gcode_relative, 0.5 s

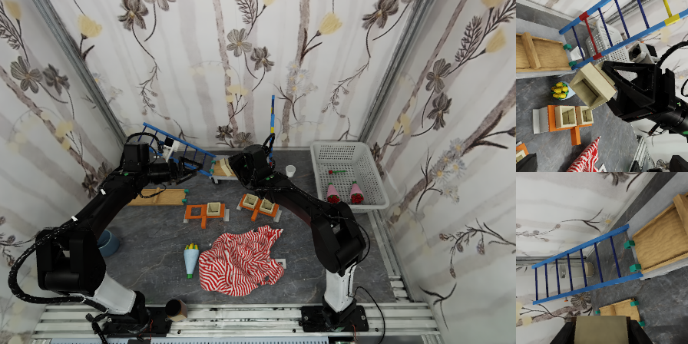R 466 19 223, 72 55 -42, -20 -41 -89, 35. L 402 143 260, 35 -88 -32, -35 -44 83, 94. Camera -123 -67 891, 63 0 -77, -1 -100 0

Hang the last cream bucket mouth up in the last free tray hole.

T1 G91 G1 X-34.8 Y-24.4 Z8.5 A13.3 B10.0 C0.3 S23.3
T2 G91 G1 X-24.7 Y-36.4 Z-10.6 A4.5 B-27.9 C-8.8 S94.5
